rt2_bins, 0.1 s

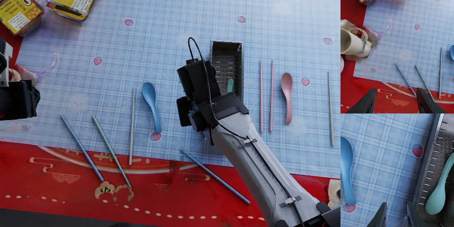R 389 -36 80, 37 10 -92, 29 -96 2, 30. L 320 325 229, 45 8 -89, 18 -98 1, 58. Camera 153 -3 754, 30 4 -95, 11 -99 -1

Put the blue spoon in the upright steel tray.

0 125 149 126 128 136 133 169 128 128 128 128 128 128 93
